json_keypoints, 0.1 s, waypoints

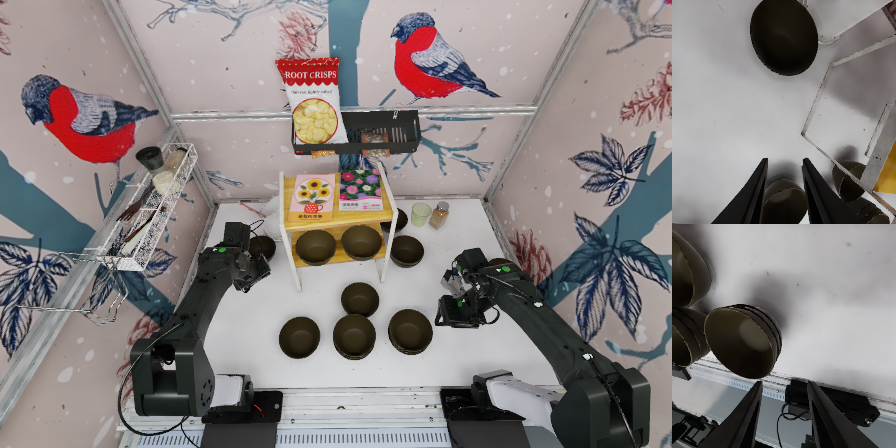R 173 -229 130, 0 26 -97, 0 -97 -26, 43. L 315 285 149, 38 -9 -92, 46 -84 28, 35. Camera -119 51 897, 64 1 -77, -1 -100 -2
{"right": {"points": [173.3, -260.2, 246.0, 173.5, -198.5, 138.4, 173.3, -259.4, 121.9]}, "left": {"points": [268.7, 296.1, 259.3, 327.3, 261.7, 156.7, 301.8, 308.3, 141.4]}}

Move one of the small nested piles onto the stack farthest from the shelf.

{"right": {"points": [171.6, -258.2, 244.2, 171.1, -192.9, 138.6, 171.2, -253.9, 120.1]}, "left": {"points": [366.9, 364.8, 252.5, 412.6, 338.1, 141.3, 367.2, 368.6, 129.4]}}
